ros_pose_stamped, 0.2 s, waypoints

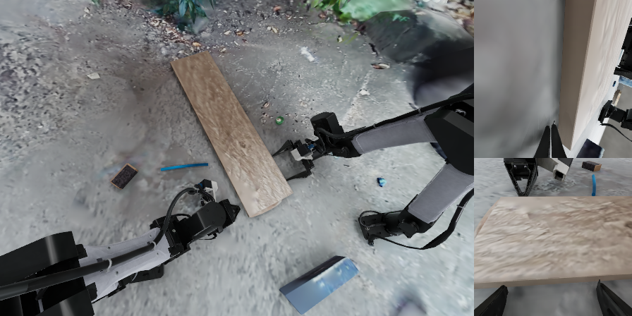R 231 -97 14, -23 89 -39, 96 26 2, 88. L 113 79 11, 24 -72 -65, 22 -61 76, 0. Camera 60 134 632, 33 -12 -93, -15 -99 8
right_pose: {position: {x: 0.2308, y: -0.0969, z: 0.0137}, orientation: {x: -0.500, y: -0.666, z: -0.345, w: 0.434}}
right_gripper: {position: 0.0881}
left_pose: {position: {x: 0.1132, y: 0.0789, z: 0.0109}, orientation: {x: 0.895, y: 0.155, z: 0.065, w: 0.414}}
left_gripper: {position: 0.0000}

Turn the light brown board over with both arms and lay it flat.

right_pose: {position: {x: 0.2195, y: -0.0983, z: 0.0022}, orientation: {x: -0.523, y: -0.664, z: -0.323, w: 0.425}}
right_gripper: {position: 0.0884}
left_pose: {position: {x: 0.1153, y: 0.0696, z: 0.0069}, orientation: {x: 0.898, y: 0.156, z: 0.062, w: 0.407}}
